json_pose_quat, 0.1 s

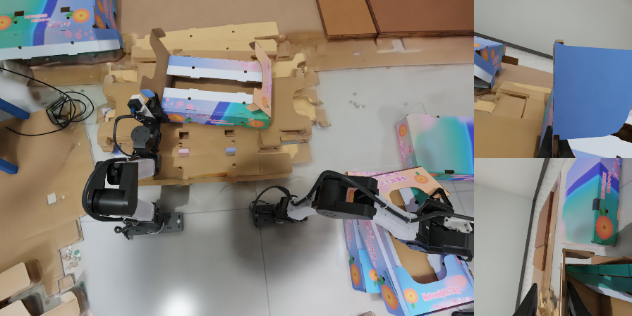R -15 -674 240, 75 -63 -21, -35 -10 -93, 27. L 399 186 228, 99 -10 14, -14 -94 30, 3. Camera -151 -29 1017, 36 -6 -93, -8 -100 3
{"right": {"position": [-0.015, -0.674, 0.240], "rotation": [0.176, -0.430, 0.649, -0.602], "gripper": 0.027}, "left": {"position": [0.399, 0.186, 0.228], "rotation": [0.153, 0.654, 0.068, 0.738], "gripper": 0.003}}

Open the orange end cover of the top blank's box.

{"right": {"position": [-0.010, -0.676, 0.219], "rotation": [0.190, -0.418, 0.668, -0.586], "gripper": 0.025}, "left": {"gripper": 0.000}}
